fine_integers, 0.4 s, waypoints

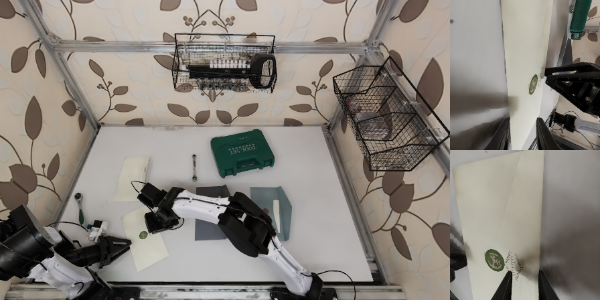R 222 187 19, -1 43 -90, 44 -81 -39, 26. L 161 276 21, 42 -78 -47, 24 -40 88, 26. Camera -124 -58 887, 63 0 -78, 0 -100 0
22217,18662,1902,-26371,-6077,-1224,2582,16101,27622,2068,20035,5215,2937,2649

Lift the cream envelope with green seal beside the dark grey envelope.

22417,19262,4102,-26160,-6089,-1522,2566,16085,27603,2000,20027,5078,2864,2657
